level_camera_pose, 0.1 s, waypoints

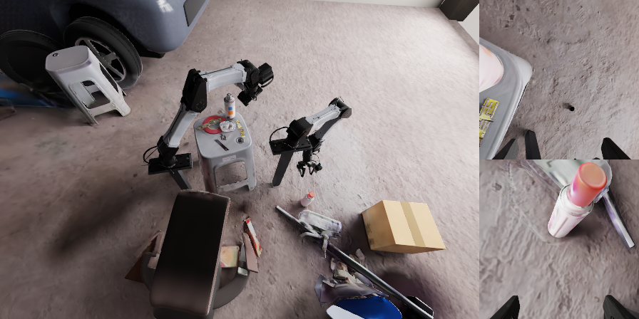R 440 1127 565, 6 75 -65, -92 -21 -34, 72. L 46 689 797, -3 88 47, 72 -31 63, 72. Camera 820, -1 86 52, 100 1 0
R610782391506575435408479466072 L511672449497588547572469563072

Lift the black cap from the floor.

R606786404513583446423475442071 L516665458530590532564456563071
